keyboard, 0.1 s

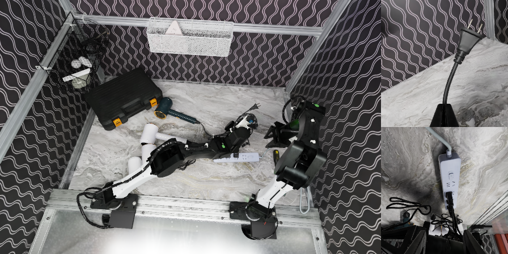R 351 817 412, -45 89 2, -6 -1 -100, 42. L 253 839 547, 33 17 93, 85 36 -37, 4. Camera 988, 1 86 51, 100 -1 0

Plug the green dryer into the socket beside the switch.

L> f2 i3 e1 j9 x4
